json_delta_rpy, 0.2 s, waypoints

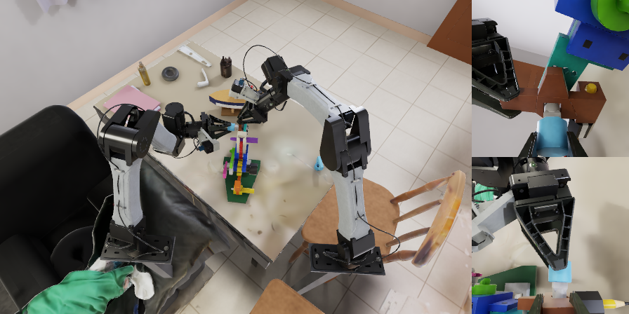R 397 19 150, -9 73 -68, 98 -6 -20, 23. L 392 62 108, 18 -98 -6, -29 1 -96, 24. Camera -189 0 857, 53 3 -85, 5 -100 -1

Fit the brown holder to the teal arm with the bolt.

{"right": {"position": {"x": 3.5, "y": -7.2, "z": -5.7}, "rotation": {"roll": -2.1, "pitch": 0.1, "yaw": -1.5}, "grip": 0.00}, "left": {"position": {"x": 4.4, "y": 14.2, "z": -4.7}, "rotation": {"roll": 0.2, "pitch": 1.2, "yaw": 1.5}, "grip": 0.00}}
